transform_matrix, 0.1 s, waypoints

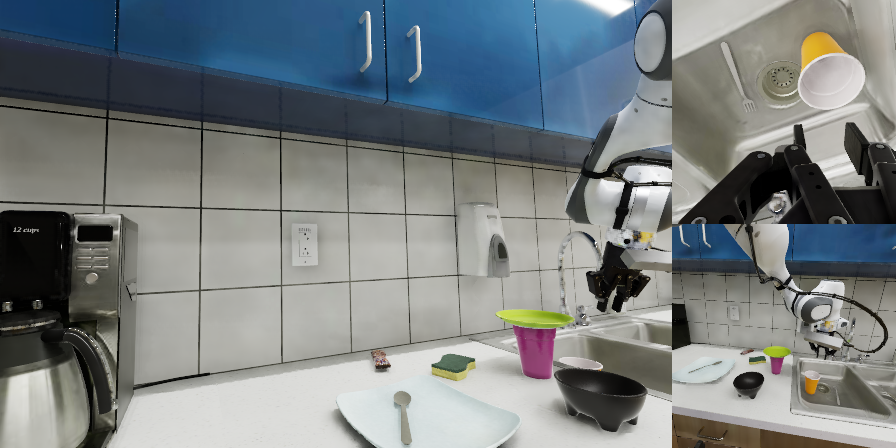R 564 -470 268, 35 -9 -93, 36 93 5, 36. Camera 14 457 417, 93 -35 8, -35 -94 -2
matrix: -0.865 0.356 0.353 0.564 0.347 0.934 -0.089 -0.470 -0.361 0.045 -0.931 0.268; gripper: 0.036

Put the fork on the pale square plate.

matrix: -0.870 0.290 0.398 0.568 0.275 0.957 -0.095 -0.514 -0.409 0.026 -0.912 0.227
